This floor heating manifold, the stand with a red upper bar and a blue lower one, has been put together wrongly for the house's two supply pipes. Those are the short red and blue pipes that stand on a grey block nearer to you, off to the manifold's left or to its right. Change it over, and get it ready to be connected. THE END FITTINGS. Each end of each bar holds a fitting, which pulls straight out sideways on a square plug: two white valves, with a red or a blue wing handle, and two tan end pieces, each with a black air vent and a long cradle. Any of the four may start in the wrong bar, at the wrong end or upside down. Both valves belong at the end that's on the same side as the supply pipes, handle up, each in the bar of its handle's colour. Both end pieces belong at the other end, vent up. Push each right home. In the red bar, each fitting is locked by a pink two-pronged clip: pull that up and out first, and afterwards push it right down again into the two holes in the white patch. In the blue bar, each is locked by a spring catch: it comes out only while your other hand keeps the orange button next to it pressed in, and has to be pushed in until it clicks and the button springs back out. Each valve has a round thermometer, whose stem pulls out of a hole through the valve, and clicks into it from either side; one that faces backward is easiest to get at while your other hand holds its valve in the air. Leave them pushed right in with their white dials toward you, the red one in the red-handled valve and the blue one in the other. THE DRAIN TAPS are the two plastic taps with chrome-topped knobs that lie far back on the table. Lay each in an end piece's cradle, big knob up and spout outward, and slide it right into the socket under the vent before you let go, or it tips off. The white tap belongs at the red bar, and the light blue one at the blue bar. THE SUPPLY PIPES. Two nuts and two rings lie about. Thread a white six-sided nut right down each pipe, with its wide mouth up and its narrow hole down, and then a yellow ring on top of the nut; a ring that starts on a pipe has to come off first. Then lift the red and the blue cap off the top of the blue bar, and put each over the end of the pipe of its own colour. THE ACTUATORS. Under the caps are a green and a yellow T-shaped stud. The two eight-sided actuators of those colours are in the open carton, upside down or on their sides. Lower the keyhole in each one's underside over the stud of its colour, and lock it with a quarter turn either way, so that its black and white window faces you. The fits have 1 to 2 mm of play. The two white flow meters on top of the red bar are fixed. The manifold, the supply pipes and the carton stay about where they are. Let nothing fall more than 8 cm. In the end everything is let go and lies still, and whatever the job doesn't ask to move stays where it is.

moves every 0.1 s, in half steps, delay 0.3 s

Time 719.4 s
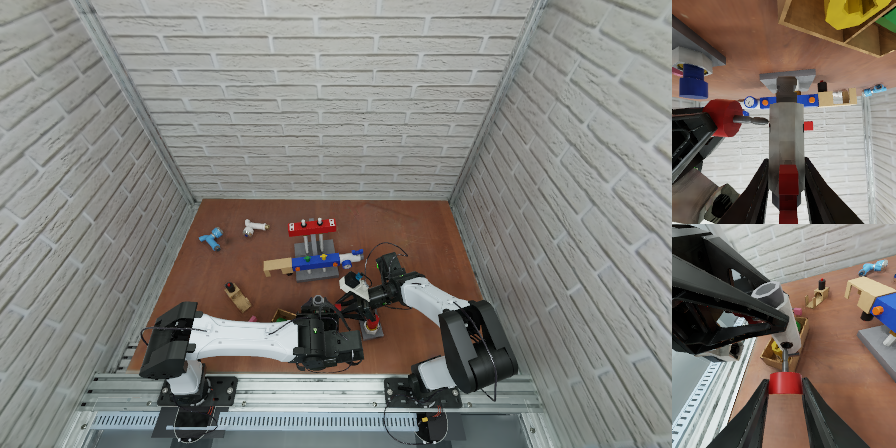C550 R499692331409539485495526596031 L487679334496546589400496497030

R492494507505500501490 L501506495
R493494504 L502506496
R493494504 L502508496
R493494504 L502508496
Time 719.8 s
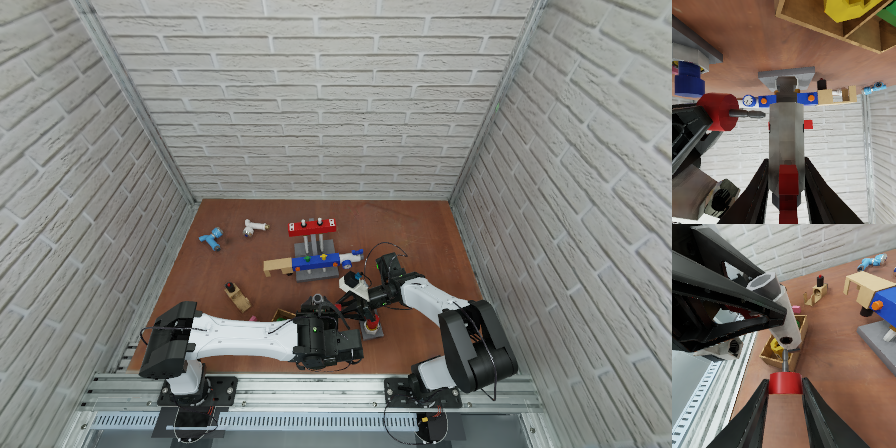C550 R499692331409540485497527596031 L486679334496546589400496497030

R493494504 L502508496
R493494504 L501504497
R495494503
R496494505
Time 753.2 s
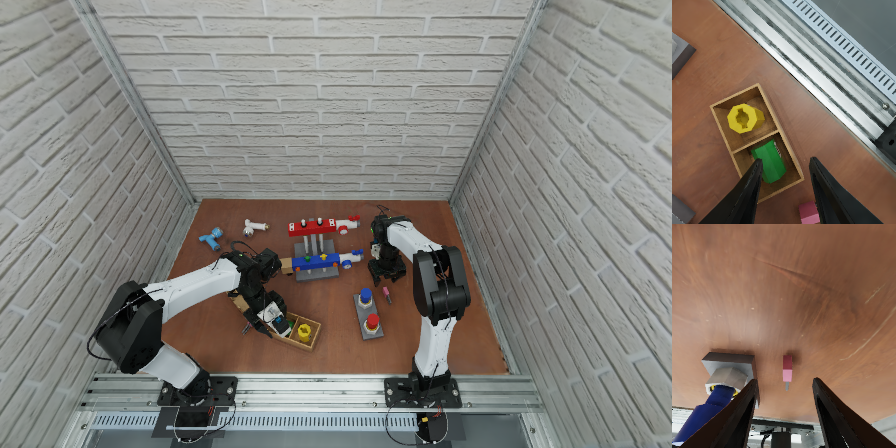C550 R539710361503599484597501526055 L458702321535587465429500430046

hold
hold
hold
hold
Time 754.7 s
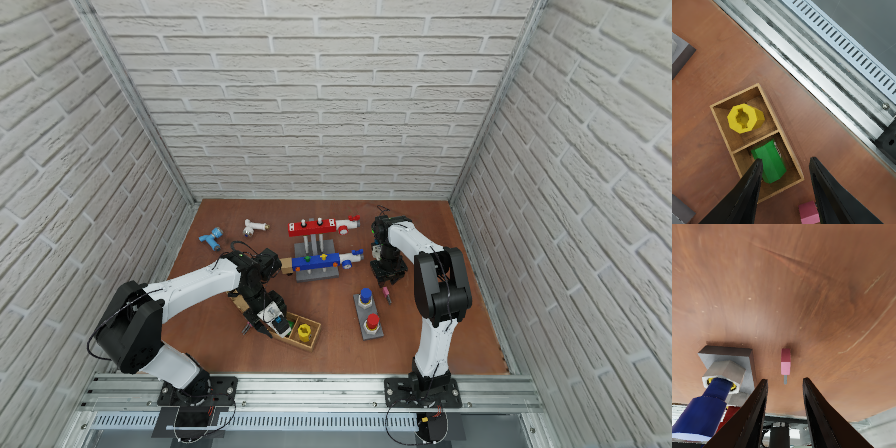C550 R539710361504599484597500526034 L458702321535587465429500430046

R500550507
R500538500500502500500
R502528492495502499500
R502520492495502499500
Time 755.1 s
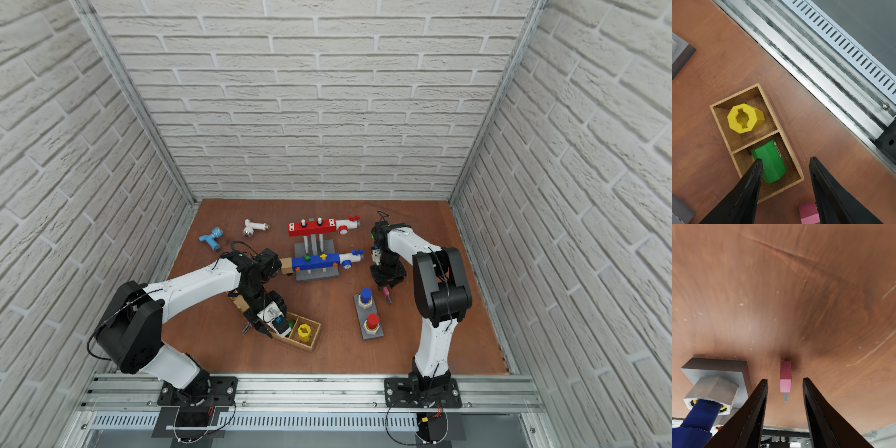C550 R540716360504599487597500526034 L458702321535587465429500430046

R502520492495502499500
R502520492495502499500
R502520492495502499500
R502520492495502499500
R502520492495502499500
R500518493495502499500
R501514497
R500506500
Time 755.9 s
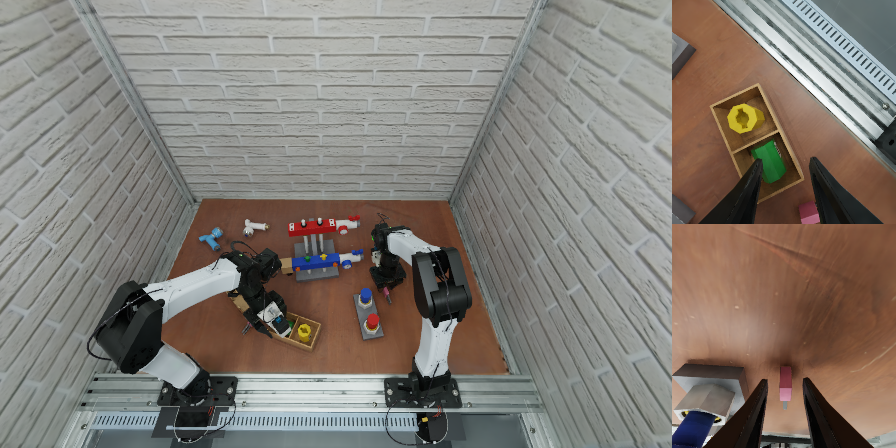C550 R540717360504599486597500526034 L458702321535587465429500430046

hold
hold
hold
hold
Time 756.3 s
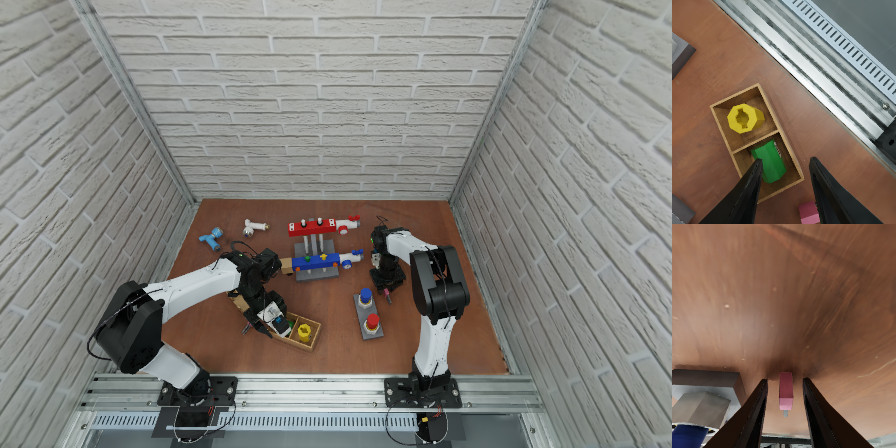C550 R540719359504599484597500526034 L458702321535587465429500430046

R500500500500500500466
R500498500500500500466
R500500500500500500486
R500500500500500500490
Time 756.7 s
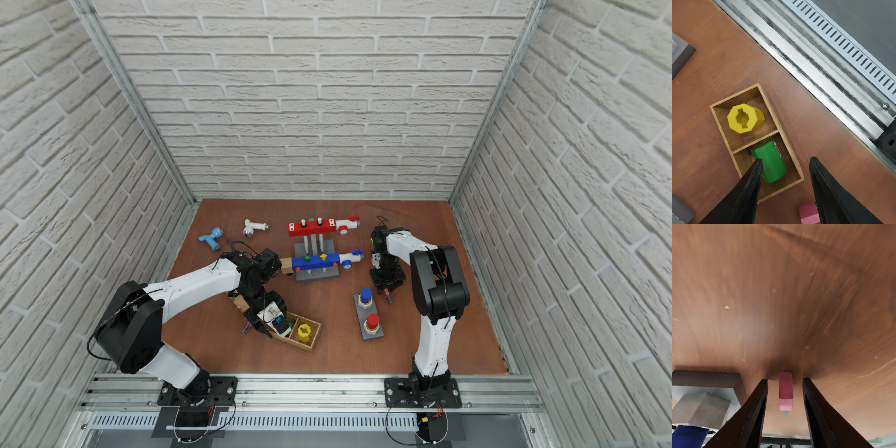C550 R540719359504599485597500525014 L458702321535587465429500430046

R500500500500500500490
R500500500500500500490
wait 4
R501480495497500499490
R502460492
R494426509513506502490
R485392533533510504490
R464356571565514507490
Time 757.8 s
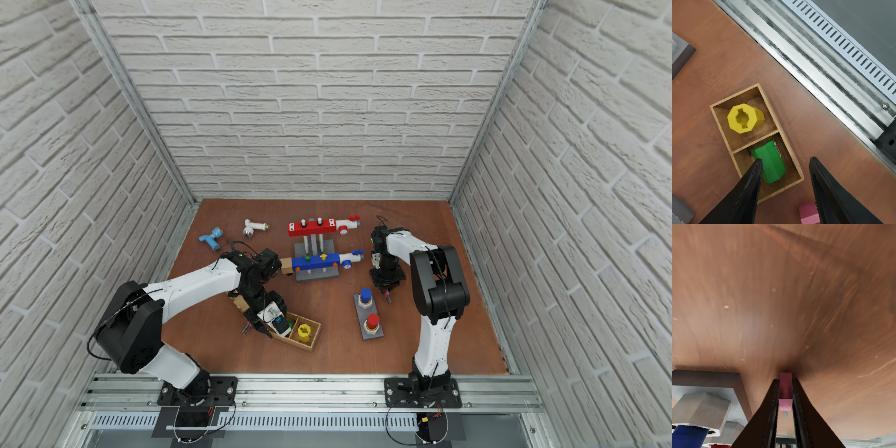C550 R540719358505598483597500525011 L458702321535587465429500430046

R445332599588516510490
R424326609601514512490
R414328620606512513490
R409330620606512513490
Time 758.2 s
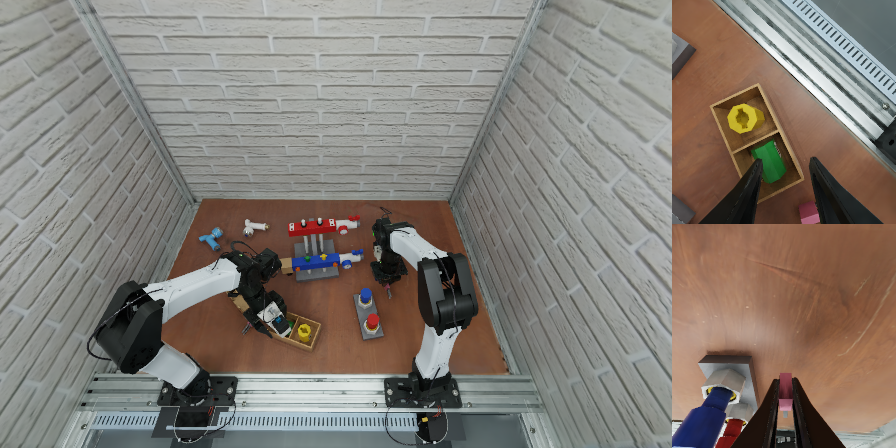C550 R537704364503600503598497519011 L458702321535587465429500430046

R406322622610512515490
R405312621612512519490
R403300617617512523490
R412306605612510526490
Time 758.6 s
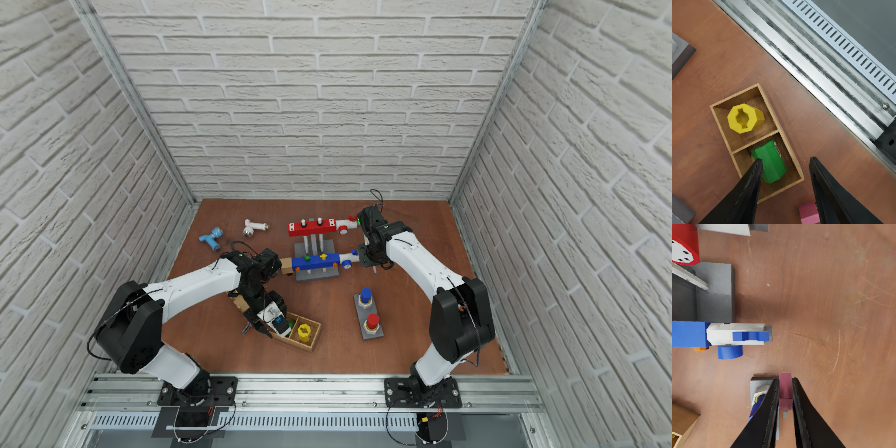C550 R523685376500589545598492516011 L458702321535587465429500430046

R418314592606510529490
R434344573592506528490
R441366561581502526490
R449392554570498523490
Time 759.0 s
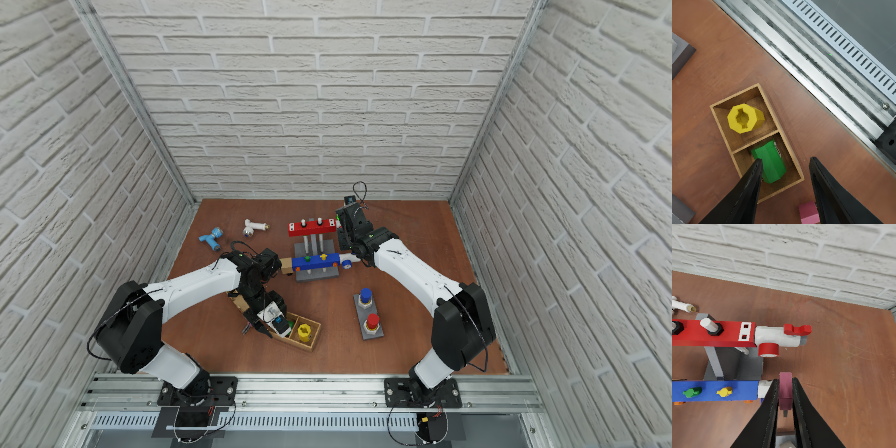C550 R508667390494560580599493513011 L458702321535587465429500430046

R450412549562496521490
R453432542556496520490
R456440536554494519490
R464454526544496515490
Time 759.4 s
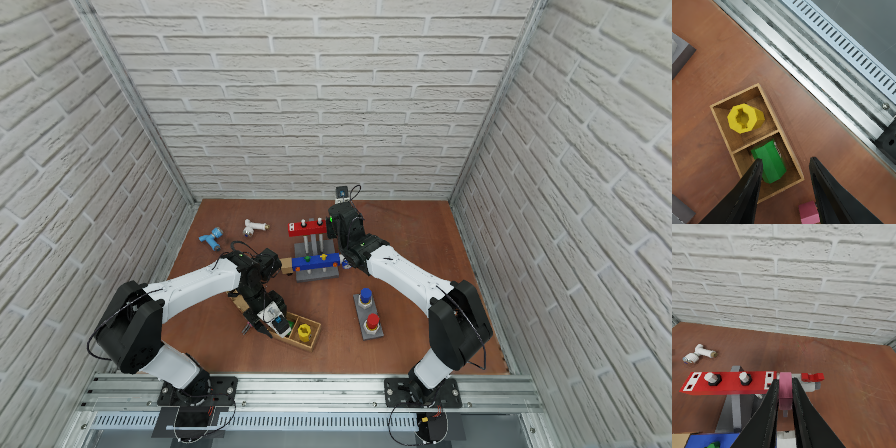C550 R500657398489534593599498512011 L458702321535587465429500430046

R474466518536496513490
R482478509525498511490
R488492503519498507490
R491500501512498504490
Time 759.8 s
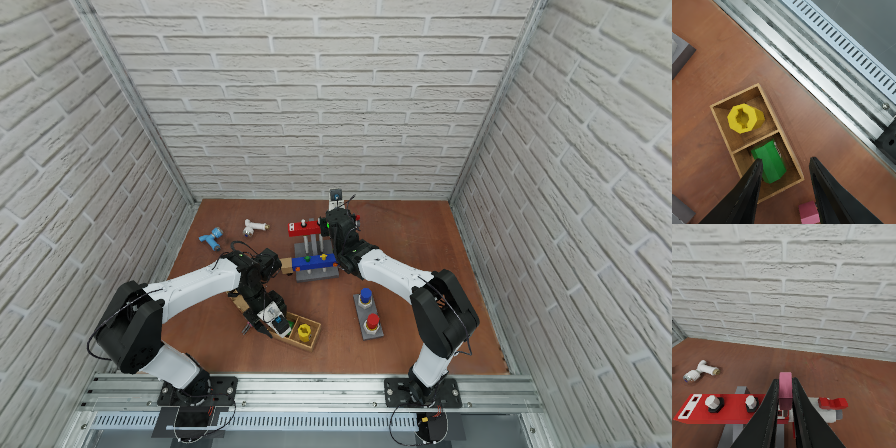C550 R495660402486521597599499514011 L458702321535587465429500430046

R490504499508498502490
R491490501509498504490
R489478502510498505490
R491478501510498505490
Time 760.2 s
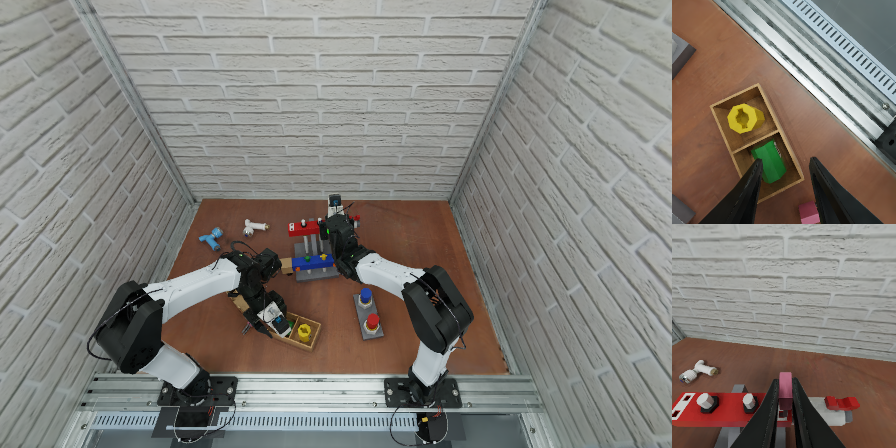C550 R495665403486521597599498514011 L458702321535587465429500430046

R491478501510498505490
R491478501510498505490
R491478501510498505490
R491478501509498504490
R491480501508498502490
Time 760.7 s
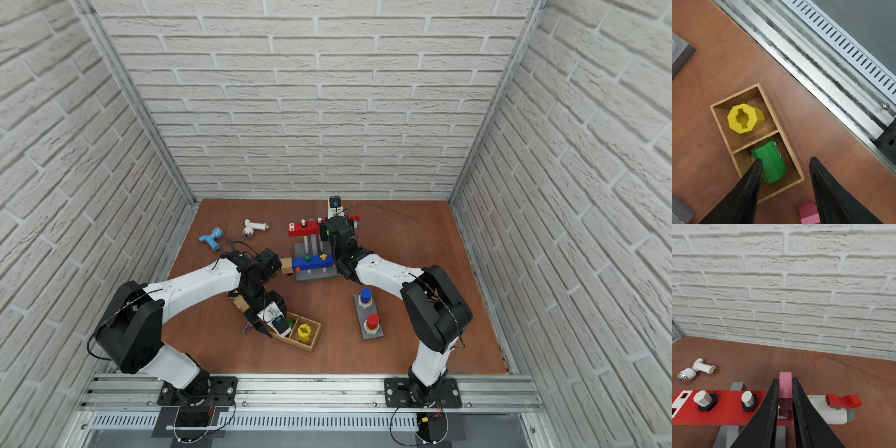C550 R495665403486521597599499514011 L458702321535587465429500430046

R493484500505498501490
R497490499
R500494500
hold
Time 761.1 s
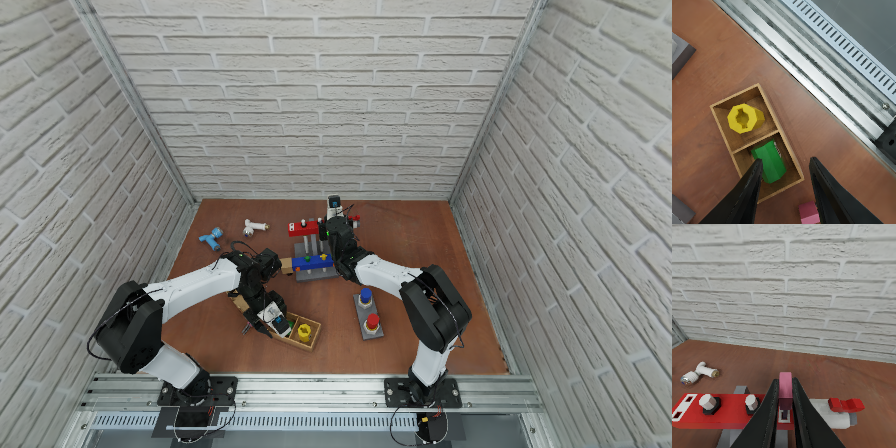C550 R494663403485517597599500515011 L458702321535587465429500430046

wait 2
R501506502498502501490
R502516503494504501490
R502516503494504501490
R504514502496504500490
R504508502
R503506501
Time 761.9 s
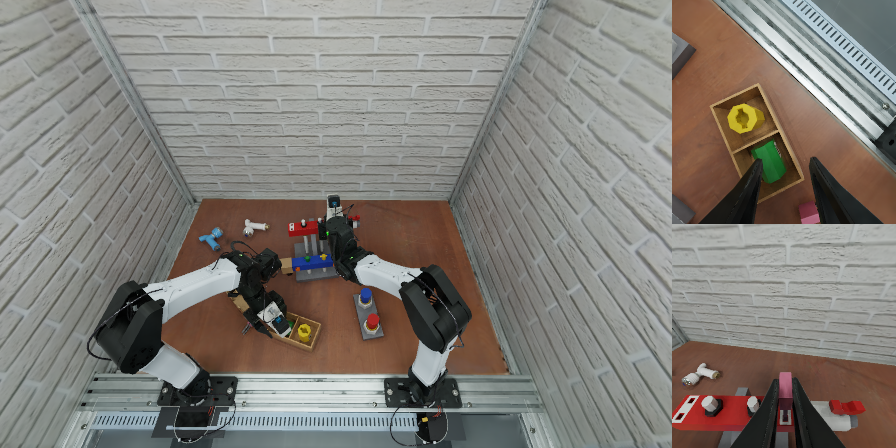C550 R494664403485517597599500515011 L458702321535587465429500430046

R504510502
R504516502499502503490
R504524502
R504528500498502501490
R504522500
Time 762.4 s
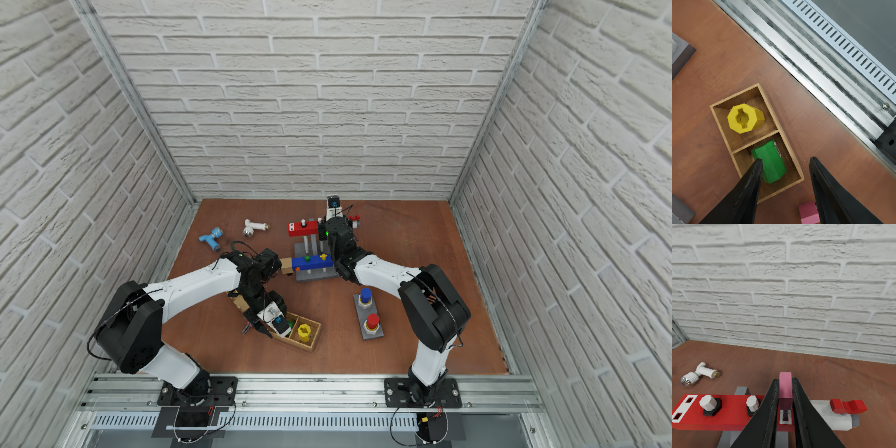C550 R494664403485518597599499515011 L458702321535587465429500430046

R505512501
R504506500
R504506500
R504506500
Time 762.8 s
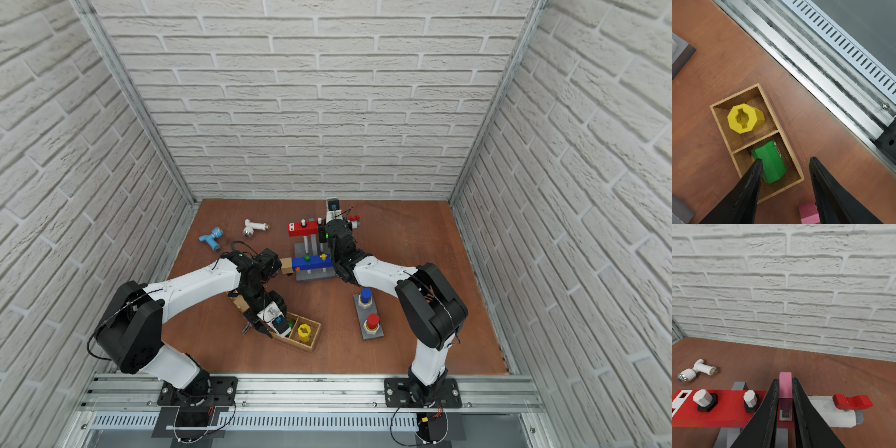C550 R494667403486518597599499515011 L458701321535587465429500430046

R504506500
R505506501
R504506502
R503504501
R503504501
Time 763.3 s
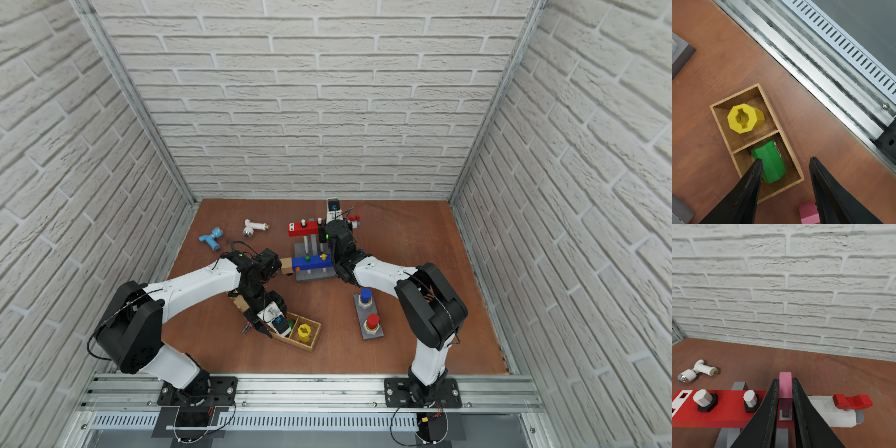C550 R494667403485518597599500515011 L458701321535587465429500430046

hold
hold
hold
R500508500500500500509
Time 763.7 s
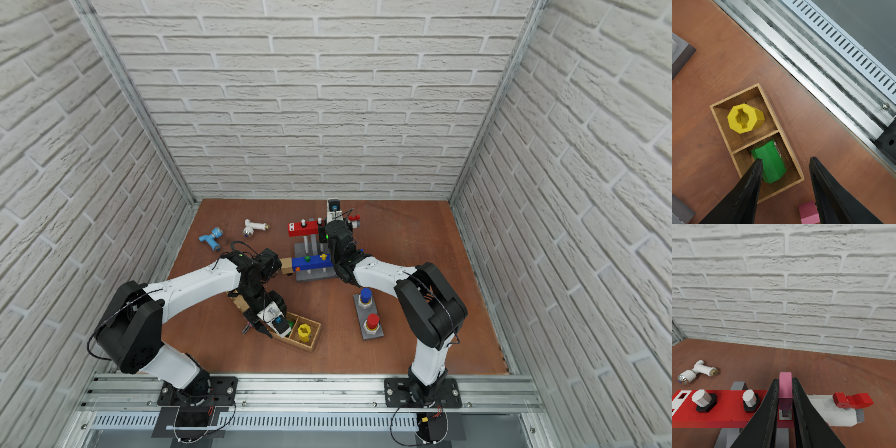C550 R494668403486518597599500514011 L458701321535587465429500430046

R498514501
R497518502
R497520502501500502500
R496522500
R497518499501500502500
R498508501
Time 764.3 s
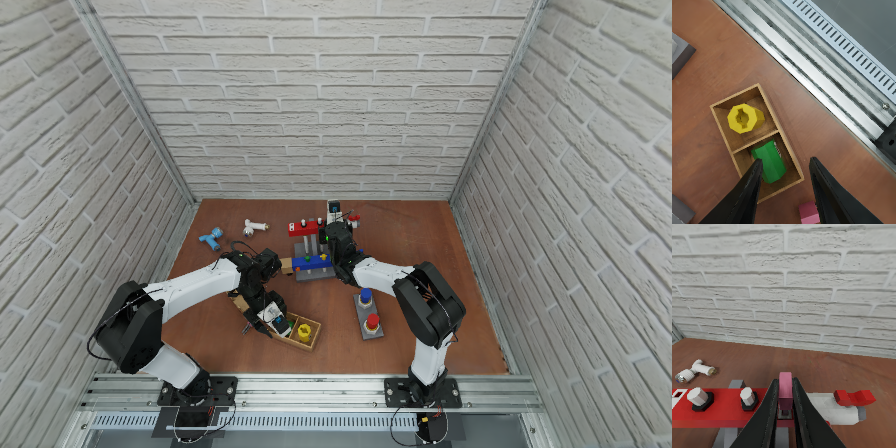C550 R494671403487519597599500514012 L458701321535587465429500430046

hold
hold
hold
R497502499500498500517 L501490518496488498512
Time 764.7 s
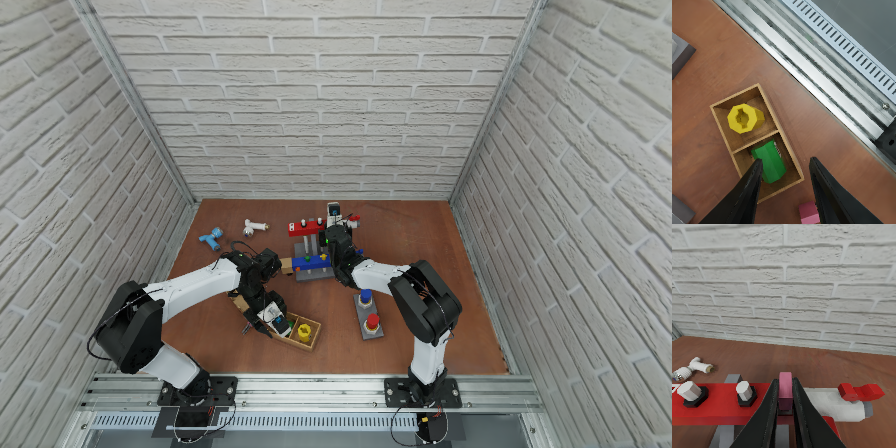C550 R494673403487518597599500514012 L458701321535587465429500430046

R497500499500498500518 L503482536494478494512
R497500499500498500511 L506470560492466491507
L508462572490458487500
L509460576490454487500
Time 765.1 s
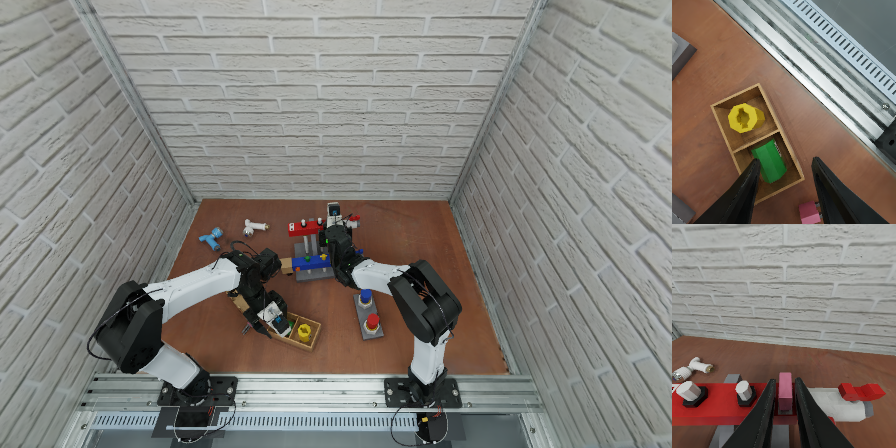C550 R494673403487518597599500513028 L458701323537586466431501428057

L509460576491452485500
R502496480 L504452588494446483500
R507492461500500500500 L502444604499440479500
R511486437500502500500 L499446606505442481500
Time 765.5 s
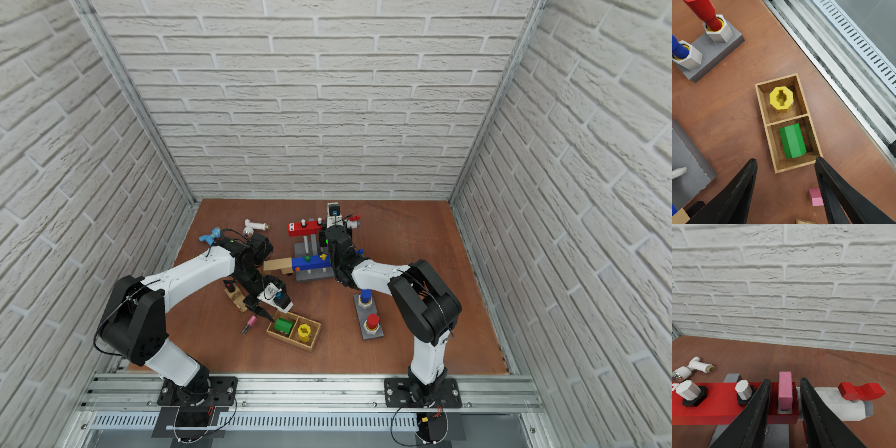C550 R494673403487518597599500513029 L458695335549583473449503414058

R515472421 L496452598506448482500
R502476410502504492500 L489464617509440483500
R490484406505504485500 L482472644513430483500
R463504401506500471500 L485498645508434486500
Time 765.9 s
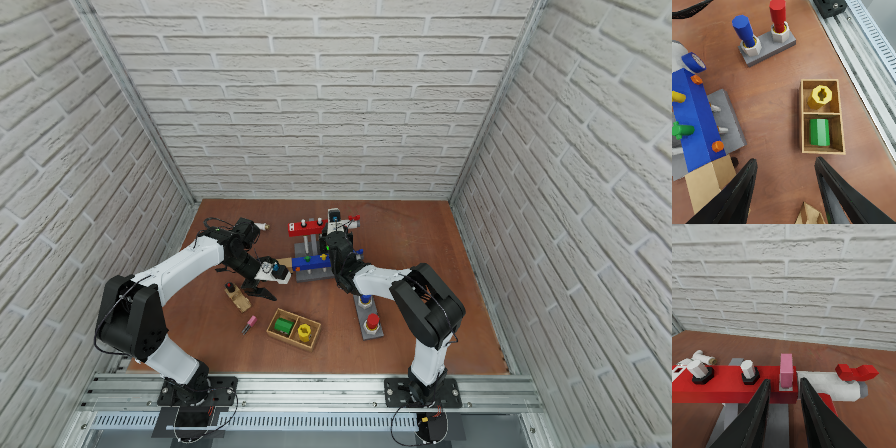C550 R494675395485520597599499515029 L457689349560579489475506403058

R451524399508498460500 L489522633502444487500
R446530404511496456500 L497536591496464493500
R445534409511494456500 L496534559493478497500
R445558428507490454500 L496520535497488499500
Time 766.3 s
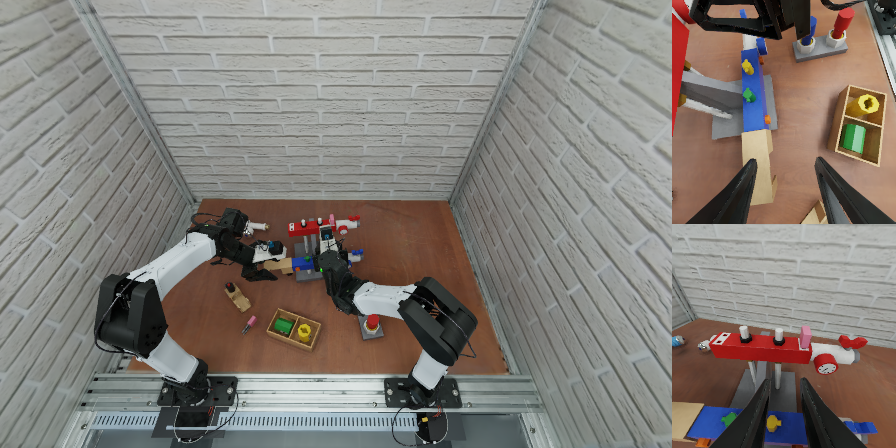C550 R487678379482521596597489521029 L454689366565576508506506400058

R445576440502486452500 L495514526500494500500
R449588458496480455500 L496506524
R450590467493476457500 L496500521
R460568477493480469500 L495500519
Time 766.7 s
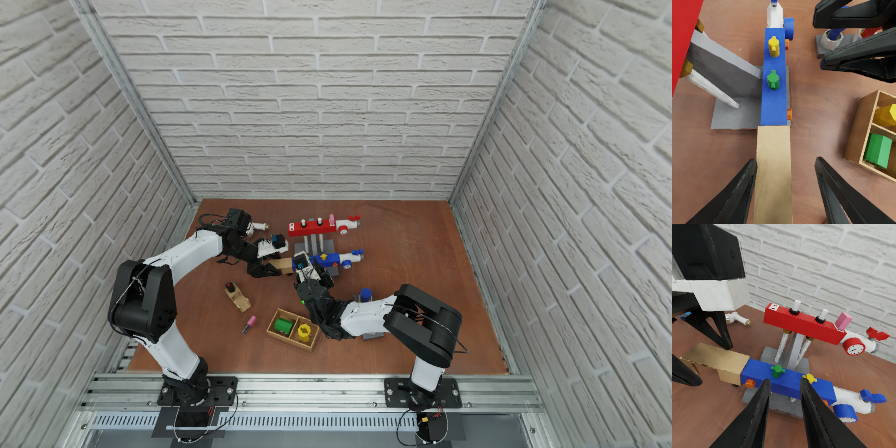C550 R475687364477523594590468530029 L453695370565576508513499401058

R464546482493484481500 L495500519
R472516492497488490500 L497500518
R479498496500492496500 L497500518
R486492499 L497500518
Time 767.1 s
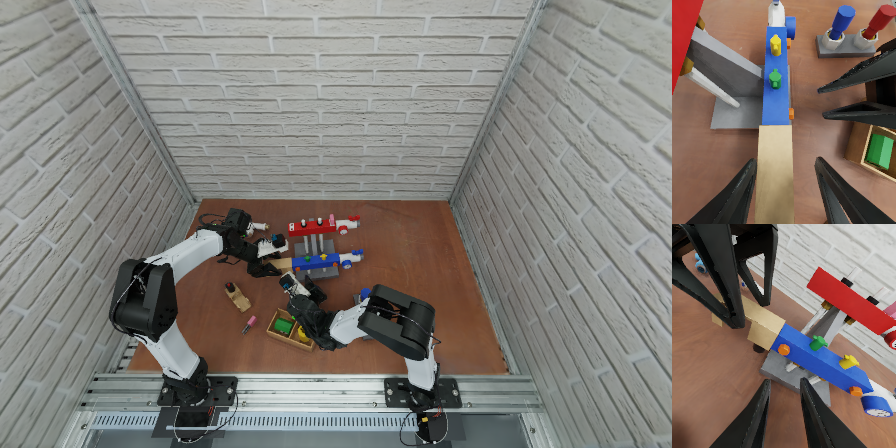C550 R470702359473532591579454540029 L453695371565576508513499401058

R488492500 L499498514
R488492500 L499496510
R488492500 L499498505
R490492499
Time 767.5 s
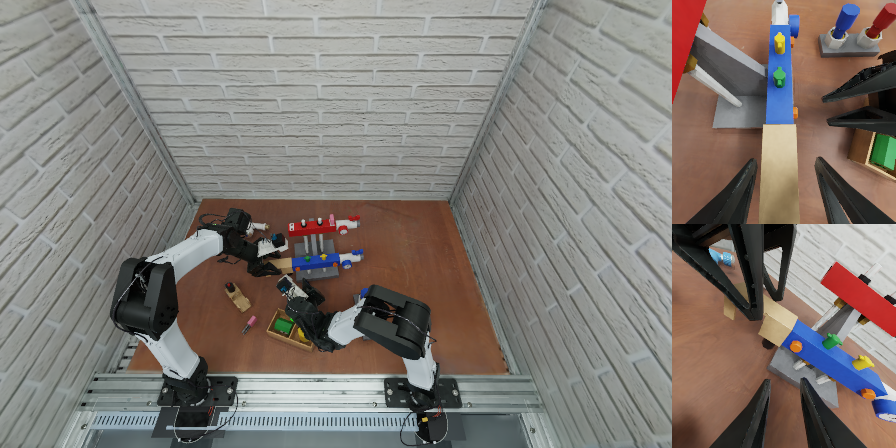C550 R469703359471533590578454542029 L453696372565575509514500401058

R493496500
hold
hold
hold
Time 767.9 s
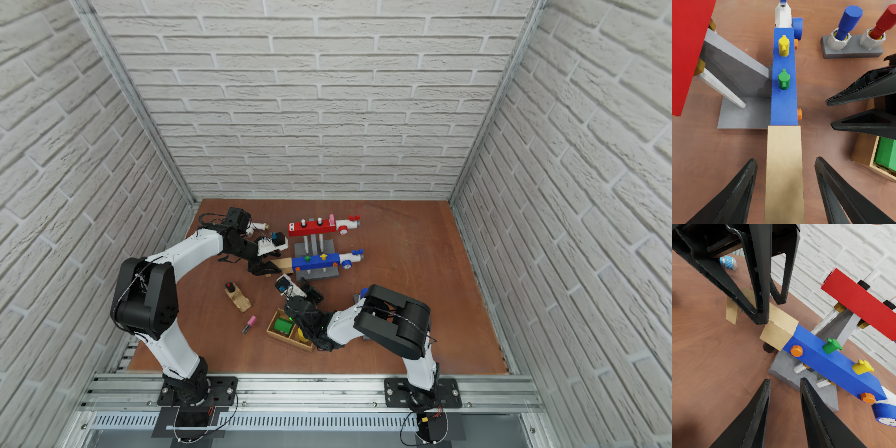C550 R467702359470533590578454543029 L453695373565575510514501401058

hold
hold
hold
R495498515500500500471 L510510505
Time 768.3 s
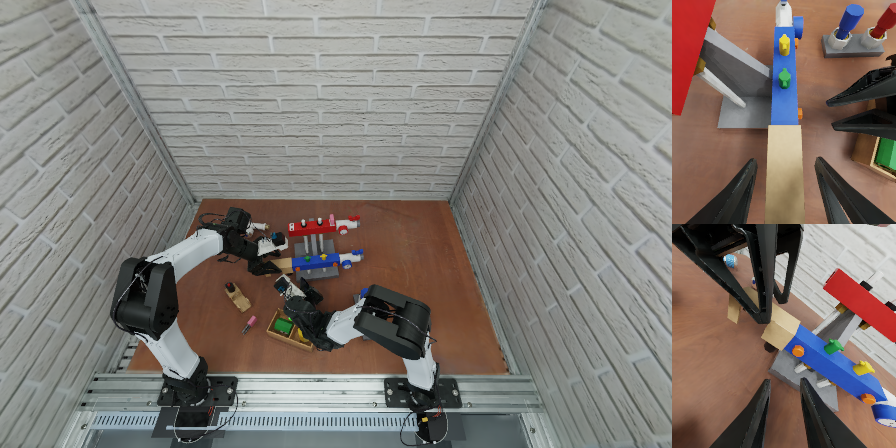C550 R467702359470533589577453543029 L453695373565575510515501401058

R493500530500498500471 L522520513503500501500
R492500540500498500489 L531530516504500500500
R495506543 L538536517
R500504539 L537536508
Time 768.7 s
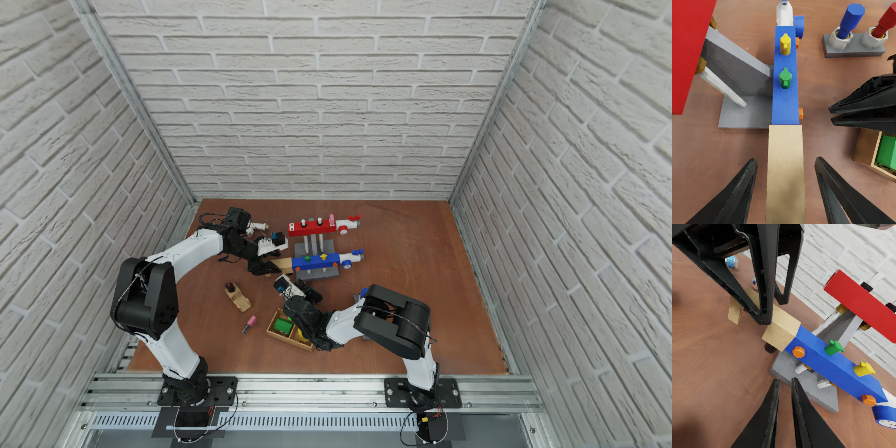C550 R466702360469533589576453544000 L453696374565576511516502401058

R502502534 L533538501
R503500524 L520532490497500499500
R506498517500502500500 L511528484494502501500
R505498511 L506522482494502501500
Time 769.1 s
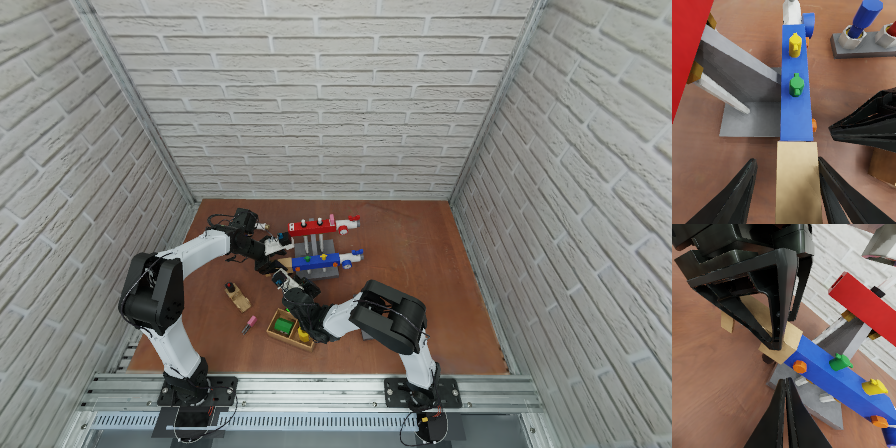C550 R465702365469534589576452545000 L458700377565575513515504401058

R506498510 L505518485494502501500
R508500509 L505518485
R510502508 L505518485
R507502512 L505518485
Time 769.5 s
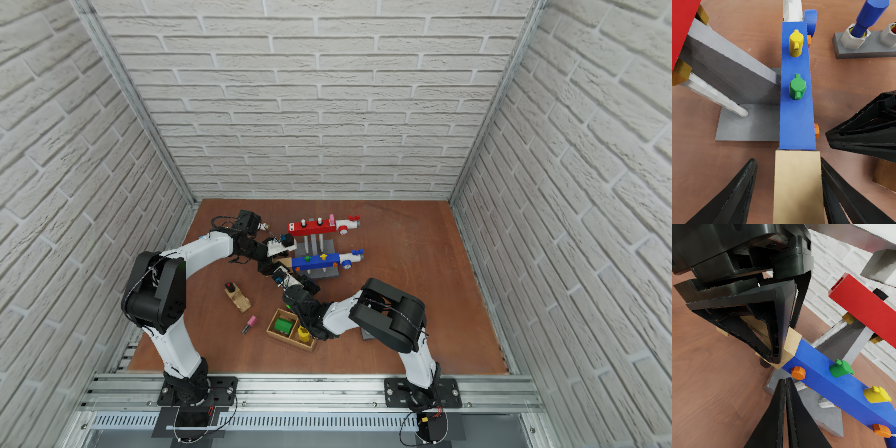C550 R464702366469534589576452545000 L459701377565575513516503401058

R504502514 L505518485
R499502514 L505516485
R498500515 L503512489
R499502510 L501506495
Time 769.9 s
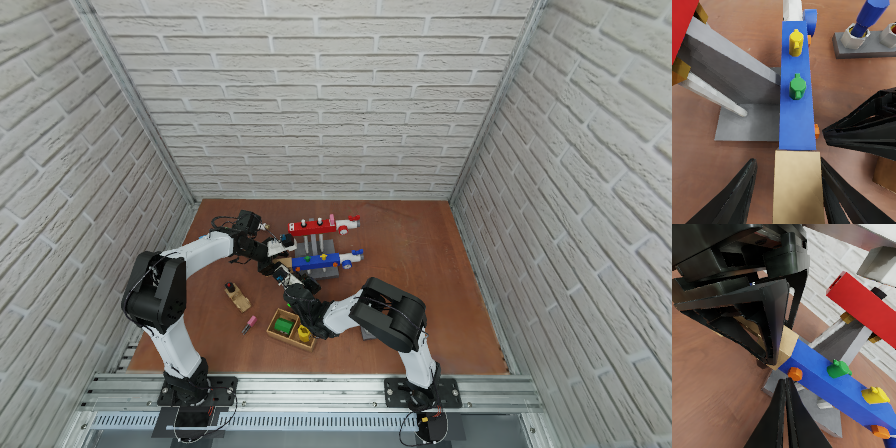C550 R466702367470534589576452544000 L459702376565575512516503401058

R499502505
R501500506
R501500506
R502500508
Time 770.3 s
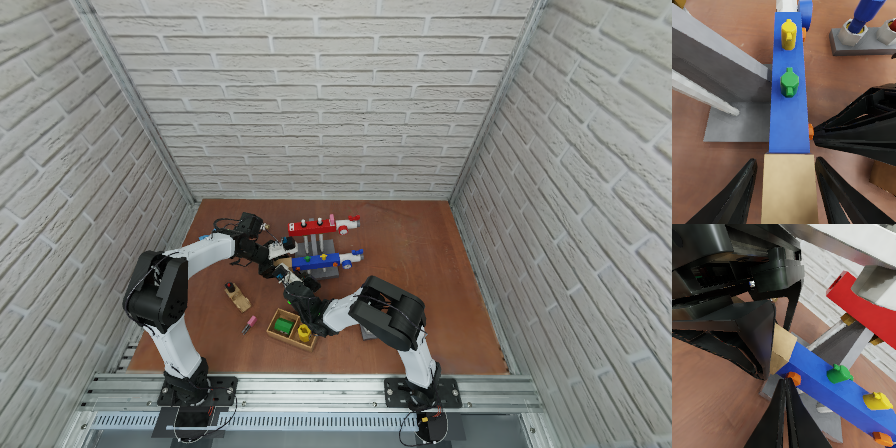C550 R465702368469534589576452545000 L459703375564576510515501401058

R504500507
R503500505
R503498505
R503498505
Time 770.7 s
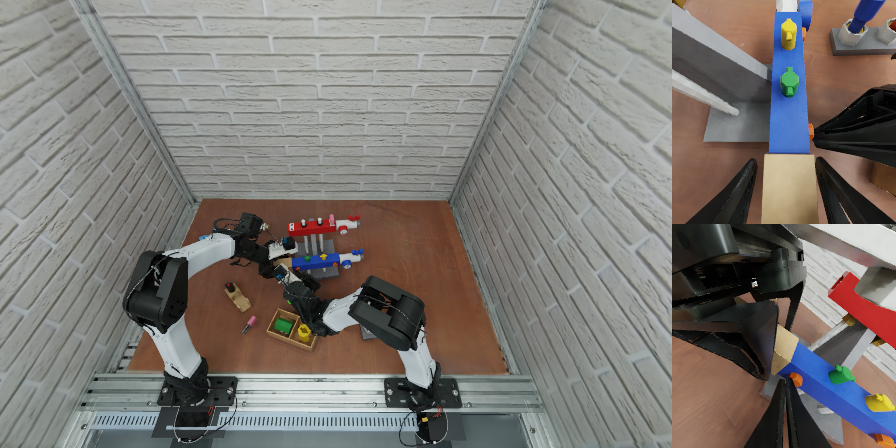C550 R465702369469534588575452545000 L459703375564576510515501401058

R505498504
R504498502
R504498502
R504498502
R507498496501504502500
R507500489
R509500488
R509498488
R509500488
R509500488
R509500488
R508500486
R505498490
R502496492
R495492496
R492492495
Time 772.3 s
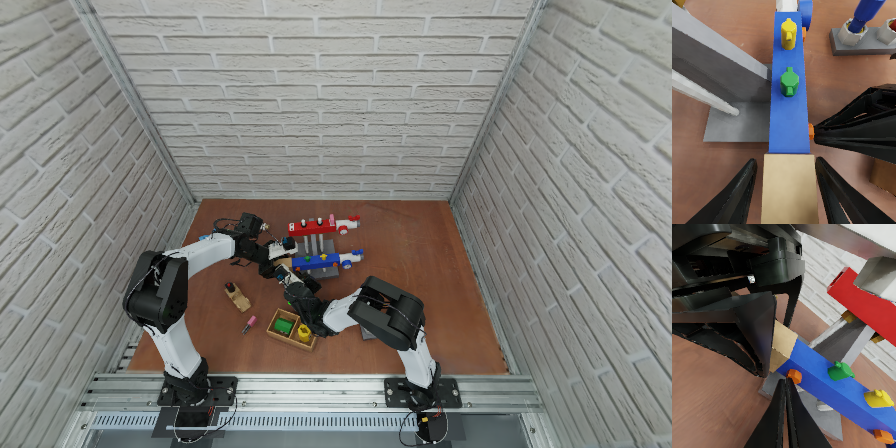C550 R467703368472534590576451543000 L459703375564576510515501401058

R491492496
R492492495
R491492501
R490492503
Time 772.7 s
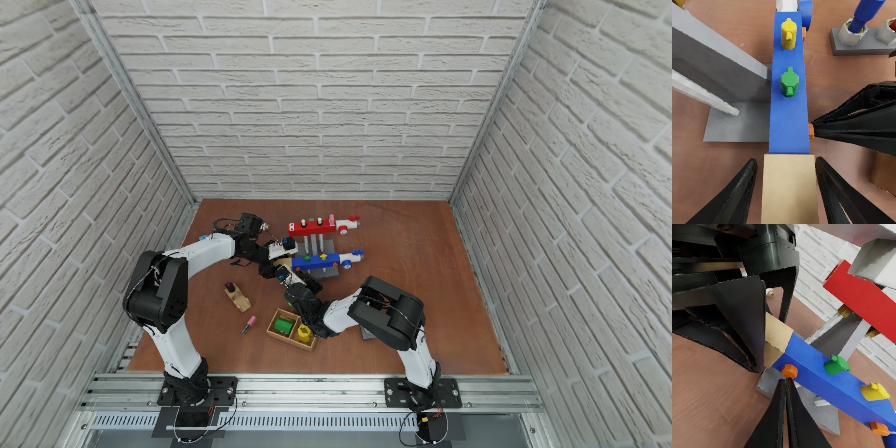C550 R467703369473534590577452542000 L459703375564576510515501401058

R489494509
R489494513
R489494513
R487494510
R489494509
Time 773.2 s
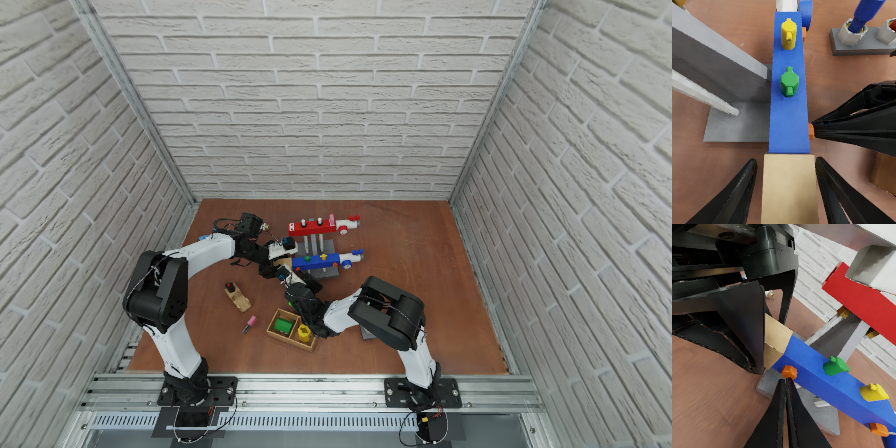C550 R467703368472534590577452542000 L459703375564576510515501401058

R489494509
R490494511
R490494511
R492496510
R495500508
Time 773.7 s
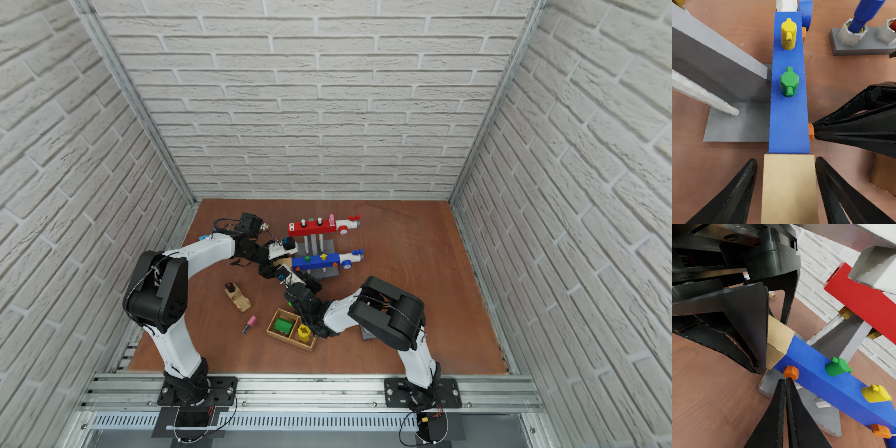C550 R466703368471534589577453543000 L459703375564576510515501401058

R497500507
R500502507
R503504505
R507508503
